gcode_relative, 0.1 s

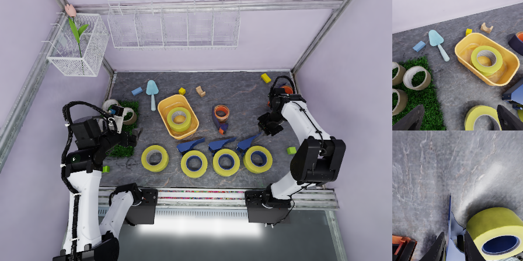R 303 -298 83, -9 7 -99, -85 -52 4, 23. L 266 288 234, 71 -26 -65, -34 -94 1, 91. Camera 0 0 851, 38 3 -93, 2 -100 -3

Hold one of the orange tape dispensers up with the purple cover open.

T1 G91 G1 X0.4 Y-0.3 Z3.5 A0.0 B0.0 C0.0 S24.4
T2 G91 G1 X0.0 Y0.0 Z0.0 A0.0 B0.0 C0.0 S91.5
